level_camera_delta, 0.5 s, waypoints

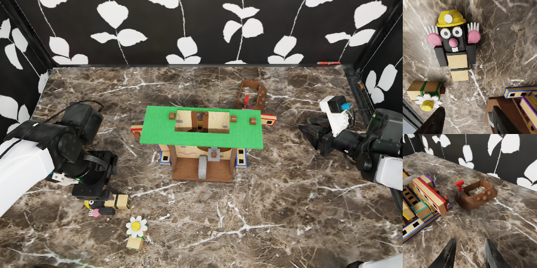R 285 593 398, -60 36 72, 78 6 62, 35. L -221 599 229, 17 98 5, 7 -7 100, 57. Camera 712, -1 85 53, 100 1 0

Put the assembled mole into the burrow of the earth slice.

R481488558513477508501 L496520490493493501499
